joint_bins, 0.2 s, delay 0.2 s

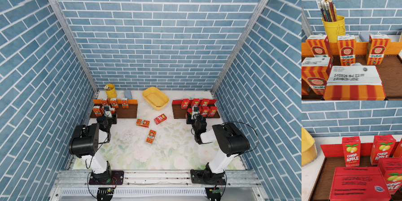R joints 9 101 24 62 7 2, 418 -266 103, 97 1 -26, 1 -100 0, 46. L joints 8 100 24 60 8 2, 414 340 103, 96 -1 -27, -1 -100 1, 47. Camera -116 51 890, 64 -1 -77, 0 -100 1

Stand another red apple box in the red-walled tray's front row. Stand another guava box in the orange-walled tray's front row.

126 144 143 133 127 128 113 127 144 144 132 126 128 118
